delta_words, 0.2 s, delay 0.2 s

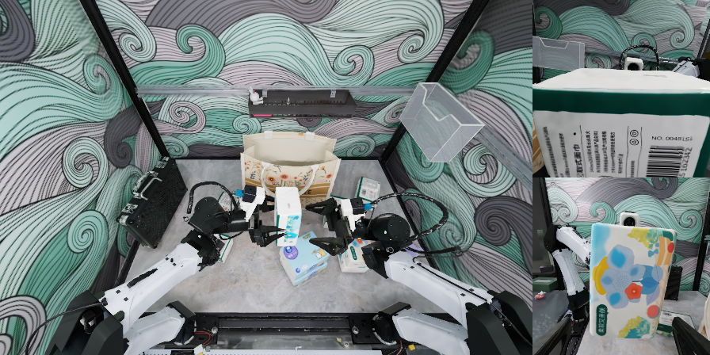R 120 494 262, -98 -17 1, 0 1 100, 94. L 47 473 270, 99 -12 4, 2 -12 -99, 81. Camera 802, 0 76 65, 100 0 0

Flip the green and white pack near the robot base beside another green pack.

R right 0 tipaway 0 open 1 L right 1 up 21 near 7 tipaway 6 cw 1 tipright 2 close 40
